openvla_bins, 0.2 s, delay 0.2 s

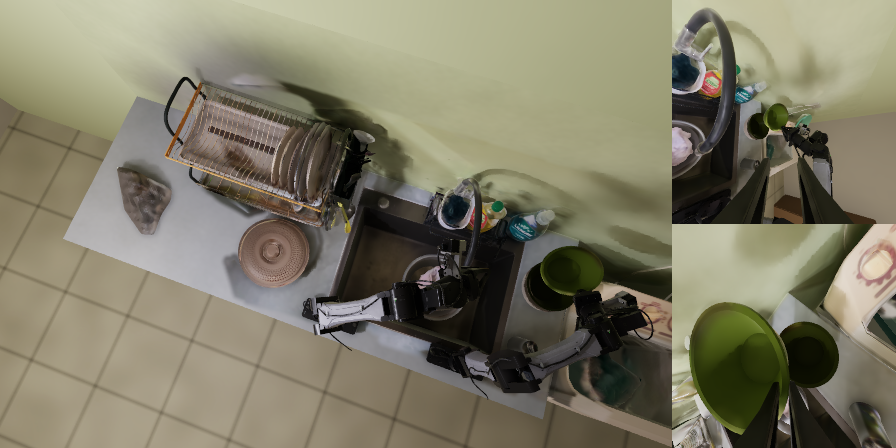R 740 211 1252, 25 -38 89, 37 89 27, 11. L 360 118 1035, 84 -32 43, 47 5 -88, 31. Camera 1535, 0 -22 -97

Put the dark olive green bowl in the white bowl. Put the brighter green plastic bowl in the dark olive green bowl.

132 133 137 123 123 130 0 128 128 128 128 128 128 90
